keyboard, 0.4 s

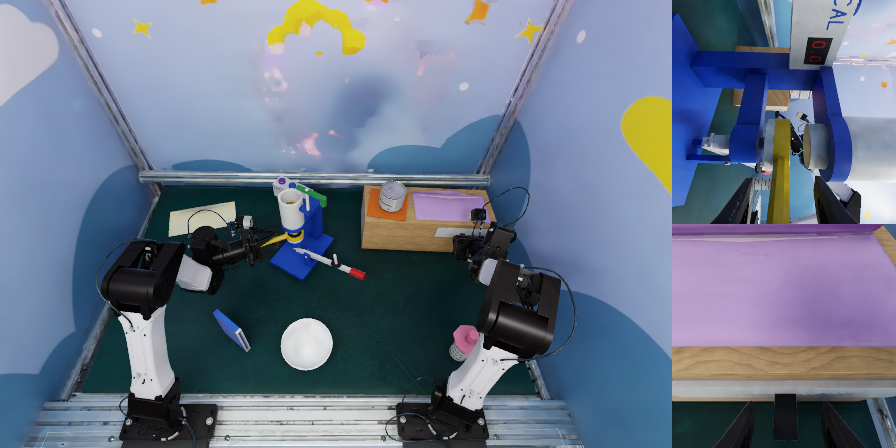R 397 782 588, 3 56 83, 100 0 -4, 48. L -156 747 558, 91 3 42, 1 -100 4, 44. Camera 880, 2 77 63, 100 -2 0

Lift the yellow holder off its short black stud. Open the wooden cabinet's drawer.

R> x4 L> x5
